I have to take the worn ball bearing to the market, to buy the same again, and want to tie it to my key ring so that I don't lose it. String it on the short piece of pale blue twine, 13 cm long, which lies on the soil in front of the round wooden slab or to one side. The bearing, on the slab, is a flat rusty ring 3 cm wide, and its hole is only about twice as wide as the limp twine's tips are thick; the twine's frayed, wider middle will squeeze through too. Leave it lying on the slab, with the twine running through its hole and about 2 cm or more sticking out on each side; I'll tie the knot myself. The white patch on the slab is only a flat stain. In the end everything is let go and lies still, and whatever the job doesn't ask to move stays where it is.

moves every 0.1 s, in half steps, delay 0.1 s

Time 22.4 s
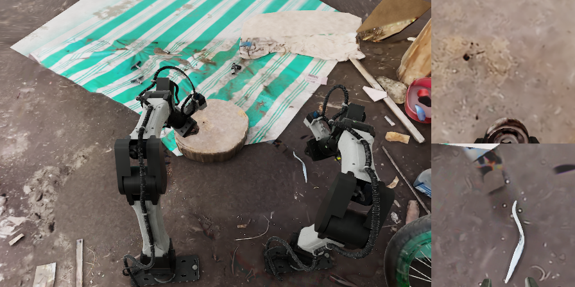C557 R578689367481590539595506532024 L480690393543587525564490424030

R535496471494520487500
R530496475496516489500
R524496478498514489500
R522496479497512491500
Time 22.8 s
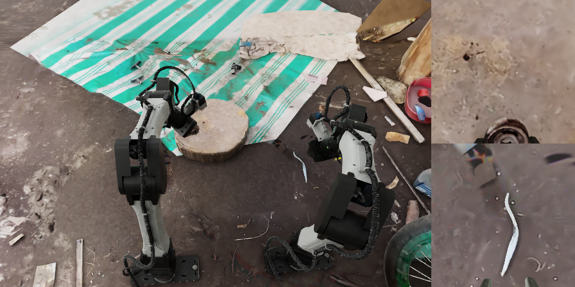C557 R579689366484591538596505528024 L480690393543587525564490424030

R519496481499510492500
R519496481499510492500
R519496481499510492500
R515498482499508494500
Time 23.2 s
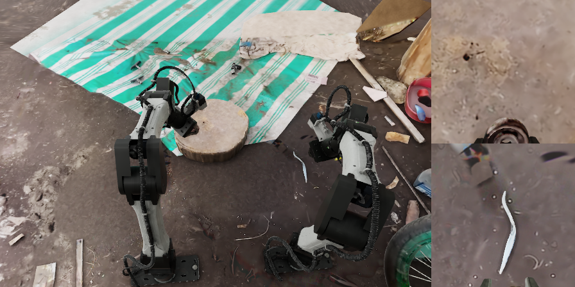C557 R581688366487591539597502526024 L480690393543587525564490424030

R508504487497506495500
R503508492
R501508494
R498504498
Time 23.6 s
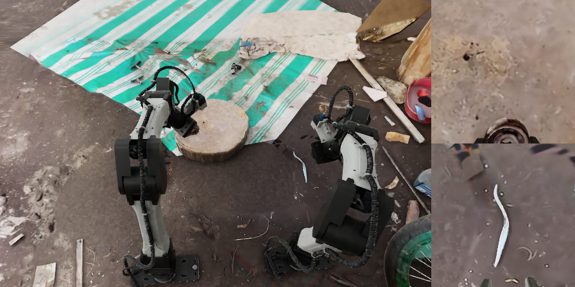C557 R582688364490592538597501523024 L480690393543587525564490424030

hold
hold
hold
R496528513500488500500
R496554524502476500500
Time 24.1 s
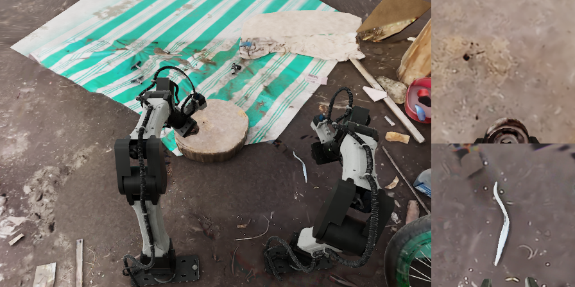C557 R582689363490592537597501523024 L480690393543587525564490424030

R495572532502468500500
R495584546504462501500
R496576552508460501500
R495564554512462502500
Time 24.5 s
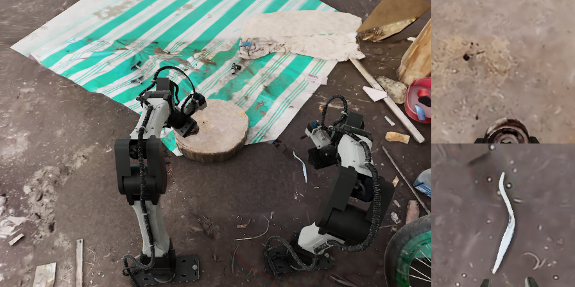C557 R582701365485594531594503535024 L480690393543587525564490424030

R494550548514468502500
R491542541514474502500
R490538535512482502500
R489536531510486504500
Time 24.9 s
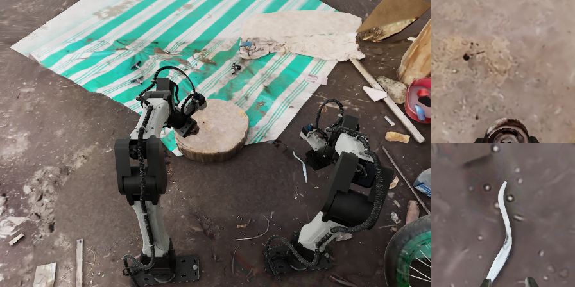C557 R582707368483593532590502544024 L480690393543587525564490424030

R490534527508488503500
R490530525508488503500
R488530524508490503500
R486530524507490505500
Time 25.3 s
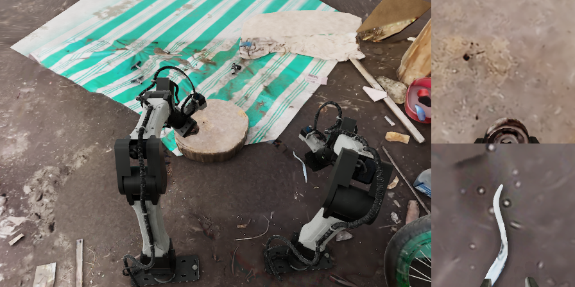C557 R582710369483593532589501545024 L480690393543587525564490424030

R486530522505490505500
R486526522505490505500
R485520520505490505500
R485516518505490505500
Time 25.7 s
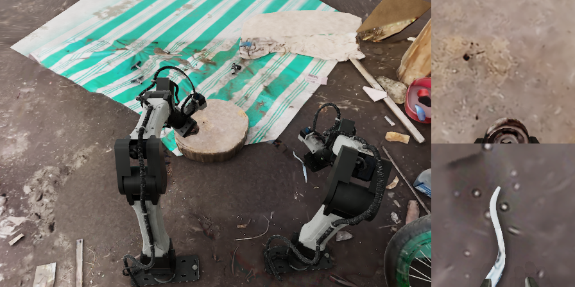C557 R583713370483593532589501545024 L480690393543587525564490424030

R485514516505490505500
R485514516505490505500
R486516514505490505500
R488512512503492505500
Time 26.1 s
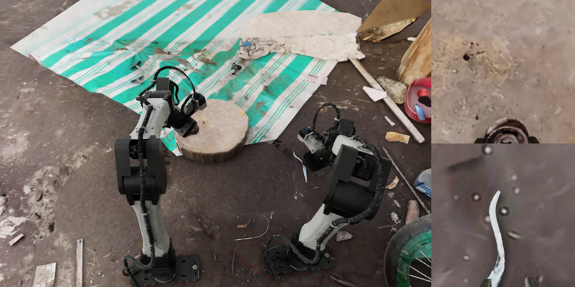C557 R582714371481593533588501547024 L480690393543587525564490424030

R490506509504496503500
R497500506
R499498504
hold
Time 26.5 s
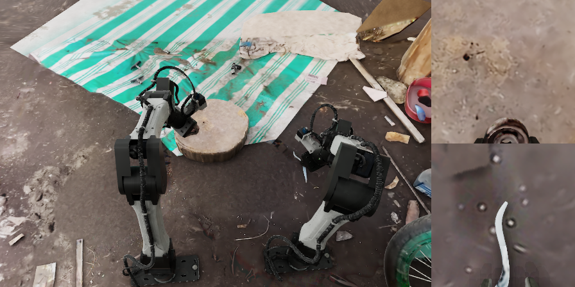C557 R581715372480592534587501549024 L480690393543587525564490424030

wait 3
R498504500
R495508503
R493512505
R493514505
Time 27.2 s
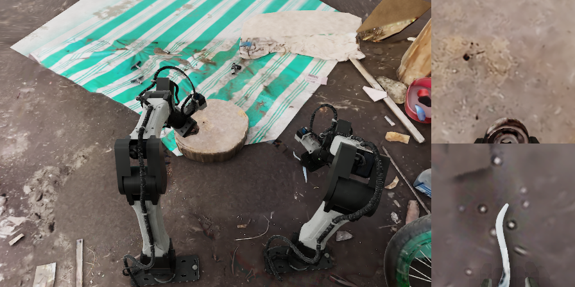C557 R580715373479591535587501550024 L480690393543587525564490424030

R498518502
R500516500
R502514500
R502512500
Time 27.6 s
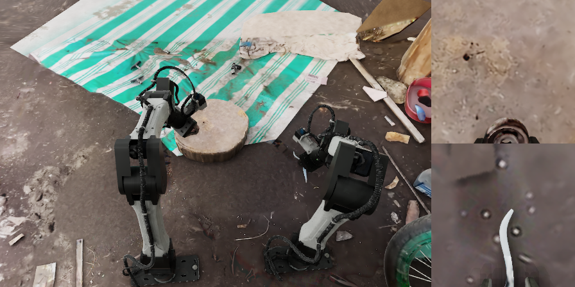C557 R579716373479591535586500551024 L480690393543587525564490424030

R502512498
R500514498
R501512496496504501500
R501512496
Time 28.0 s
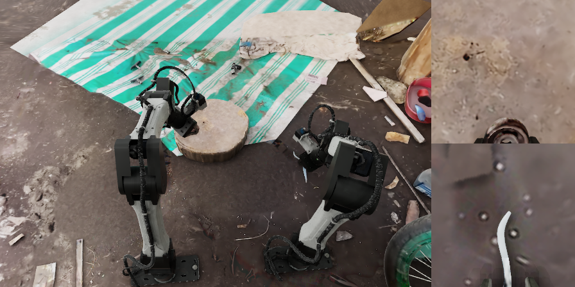C557 R579716373479591536587500550024 L480690393543587525564490424030

R501512496
R501512496
R501512496
R501512496496502501488
R501512496496502501488
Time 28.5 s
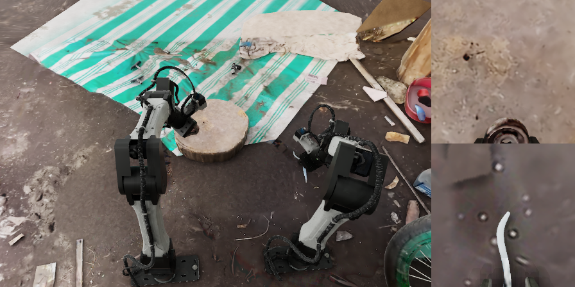C557 R580716374480591536587500550019 L480690393543587525564490424030

R499512492494502501494
R498510489492502501500
R500510490492502501500
R498510489492500501500
R498510489492500501500
R500510490492500501500
R498510489494500501500
R498510489492500501500
R498510489492500501500
R498510489494500501500
R498510489492500501500
R498510489492500501500
R500506486492500501500
R501500482492500501500
R499502484494500501500
R498504486494500501500
R500504488494500501500
R498504486494500501500
R498504486492500501500
R498504486492500501500
R498504486492500501500
R498504486494500501500
R500504488494500501500
R498504488494500501500
R498504486492500501488
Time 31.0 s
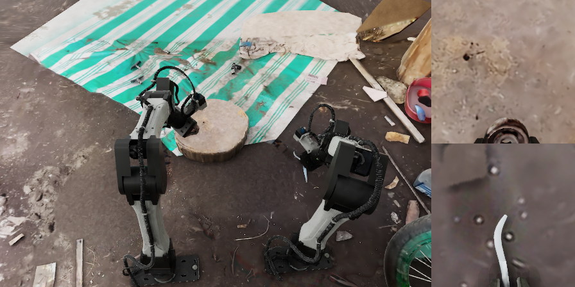C557 R580716374480591537587499550013 L480690393543587525564490424030

R498504486492500501488
R498504486494500501500
R500502488494500501500
R500502488494500501500
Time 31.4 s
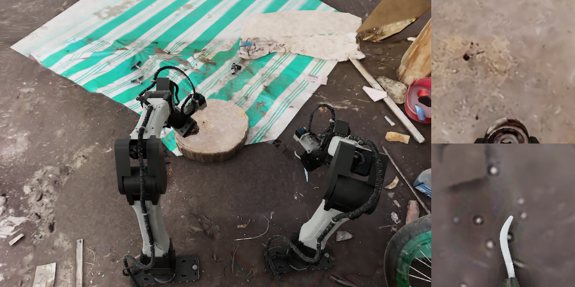C557 R580716374480591537587499550001 L480690393543587525564490424030

R500502488494500501500
R500502488494500501500
R500502488494500501500
R500502488494500501500
R500502488494500501500
R500502488494500501500
R500502488494500501500
R500502488494500501500
R500502488494500501500
R500502488494500501500
R500502488494500501500
R500502488494500501500
R500502488494500501500
R491460490497490506500
R485418493498480512500
R467382505503468519500
R454356521513460522500
R429368523514454525500
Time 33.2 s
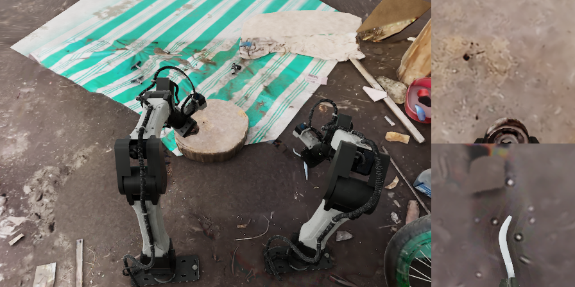C557 R577706377471589534581504559001 L480690393543587525564490424030

R406390519512452528500
R394422517510452528500
R396448519508458528500
R410468518504466523500
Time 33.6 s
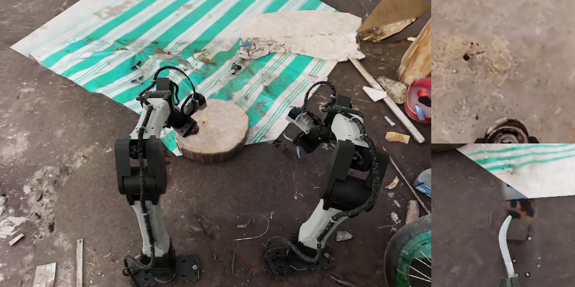C557 R564694382454583531565508575001 L480690393543587525564490424030

R439470512505476517500
R451466516508480515500
R457462517508482513500
R457464517508482511500
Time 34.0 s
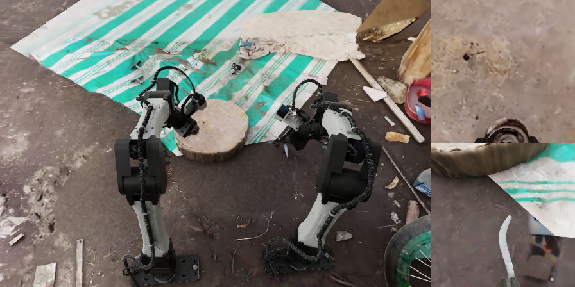C557 R556694384446580526557512582001 L480690393543587525564490424030

R457468513506484511500
R466468511506486511500
R472470510507488509500
R476470510507490509500
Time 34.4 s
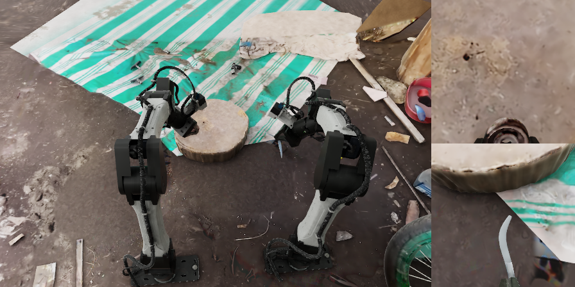C557 R551693386442578524551512585001 L480690393543587525564490424030

R474470508505490509500
R474468510507490509500
R476470508505490509500
R483470505505492507500
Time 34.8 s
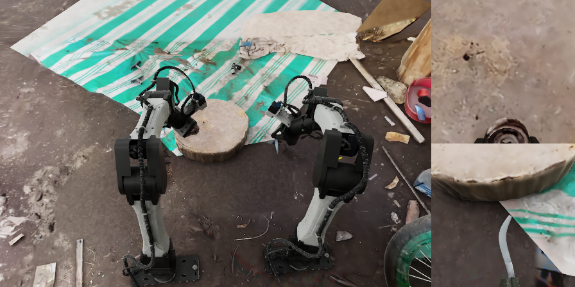C557 R548693387439576523548513587001 L480690393543587525564490424030

R487472504505494505500
R489472502505494505500
R490472500503494505500
R492472501503496505500
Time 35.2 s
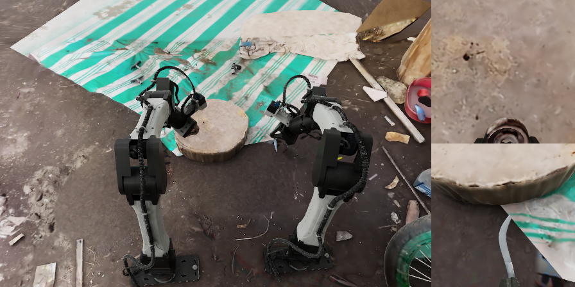C557 R548693387439576522547512587001 L480690393543587525564490424030

R492472501503496505500
R492478501503496505500
R494484499
R496490497
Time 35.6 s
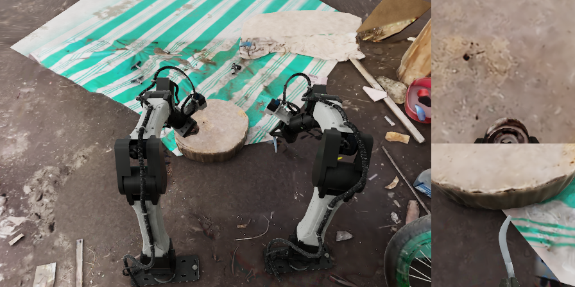C557 R547690388437575522546512588001 L480690393543587525564490424030

R498494500
hold
hold
hold
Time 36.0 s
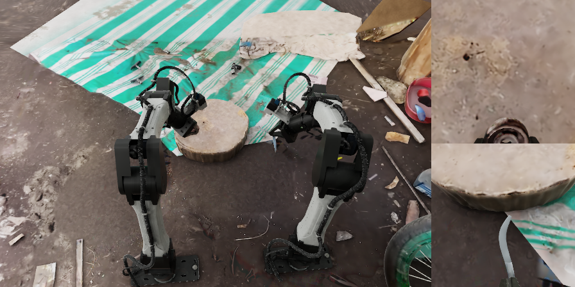C557 R546690387437574522545513588001 L480690393543587525564490424030

hold
hold
hold
hold
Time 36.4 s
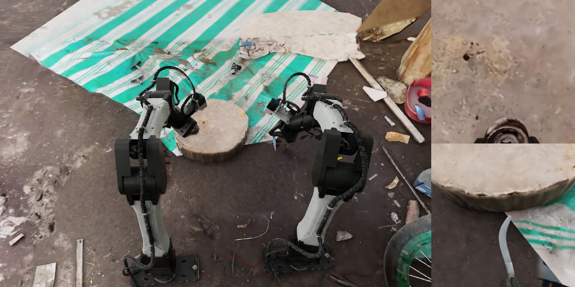C557 R546690388437574522545513588001 L480690393543587525564490424030

hold
hold
hold
hold
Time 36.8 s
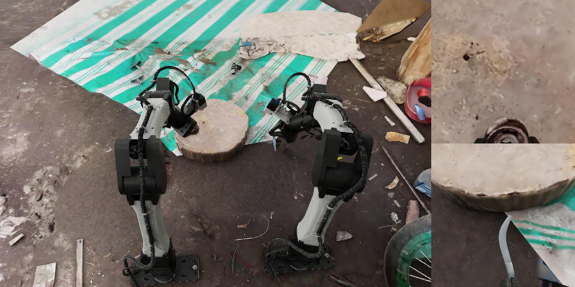C557 R546690388437574522545513588001 L480690393543587525564490424030

hold
hold
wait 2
R474494512505488507500 L497498504506508491490
R445490524508478511500 L496494510511514482490
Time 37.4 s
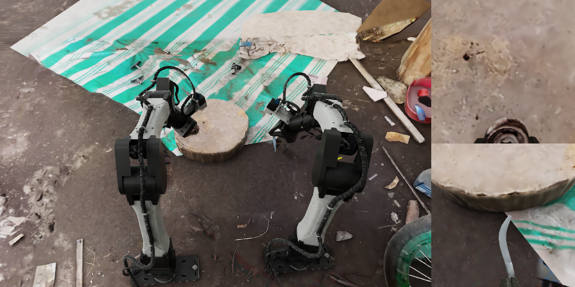C557 R546689388437574522545512589001 L480690393544587525564490424030

R444494523506476513500 L497494508511516480490
R436508520501472518500 L498494510514520476490
R432516517497468520500 L504494513519524473490
R445516515495474517500 L508494513518522475490
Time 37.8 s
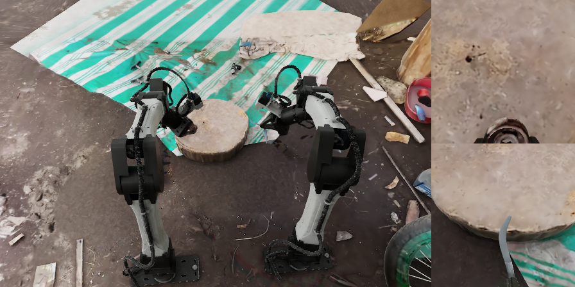C557 R536685394429568518531507595001 L478690394553581524558487419030

R435510514497470518500 L505490517521524473490
R431508513497468520500 L505486519523526469490
R443510511497472518500 L505484519521522473490
R436514508495470519500 L505480517523524471490
